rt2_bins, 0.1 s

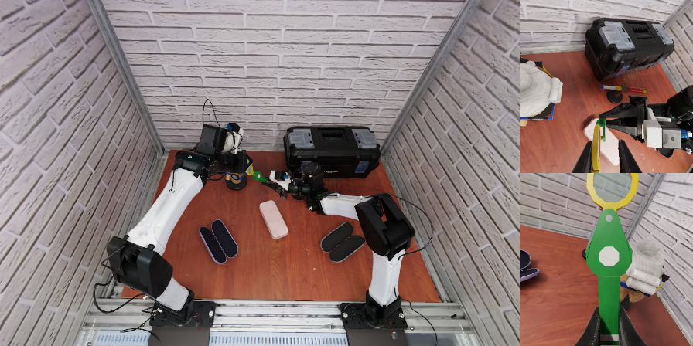R 420 41 178, 31 94 -16, 90 -24 37, 16. L 401 112 315, 58 -53 -61, -37 -85 38, 23. Camera -116 73 900, 62 -1 -78, 1 -100 2

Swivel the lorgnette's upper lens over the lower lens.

0 128 128 128 129 128 129 255 121 133 135 125 128 125 190
